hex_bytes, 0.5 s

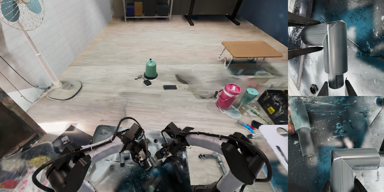R 88 796 246, -60 71 -37, -52 1 85, 29. L 19 790 281, 60 80 -6, -74 51 -44, 19. Camera 848, 0 73 68, 100 0 0

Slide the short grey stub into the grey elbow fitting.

804808800800800800FFF8837F78387E183484EEA9
